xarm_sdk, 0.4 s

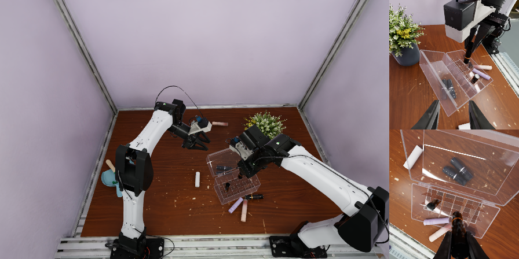R 244 -113 163, 21 22 -95, 59 -80 -6, 18. L 335 29 208, -28 -83 -48, -96 27 9, 37. Camera -115 67 868, 63 1 -78, -1 -100 -2
right.set_servo_cartesian([244.0, -112.9, 162.9, -176.6, -17.3, 35.6])
right.set_gripper_position(165)
left.set_servo_cartesian([334.8, 29.3, 208.4, 169.1, -60.5, -96.1])
left.set_gripper_position(347)

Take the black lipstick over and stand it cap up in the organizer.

right.set_servo_cartesian([237.7, -114.9, 137.3, -178.9, -13.5, 34.4])
right.set_gripper_position(0)
left.set_servo_cartesian([333.2, 33.5, 210.8, 169.3, -62.3, -96.4])
left.set_gripper_position(357)
